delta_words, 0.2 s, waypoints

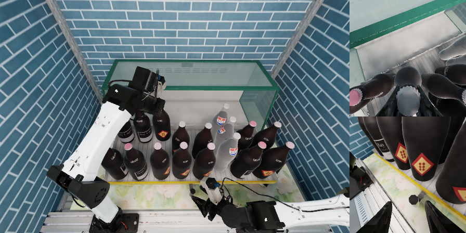R 105 660 150, -70 46 55, 68 20 70, 55. L -63 456 441, 28 76 59, 90 0 -43, 29. Camera 798, 1 76 65, 100 -1 0

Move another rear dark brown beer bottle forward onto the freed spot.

R up 1 tipaway 0 L right 4 down 3 near 32 tipaway 2 cw 2 tipright 1 close 29
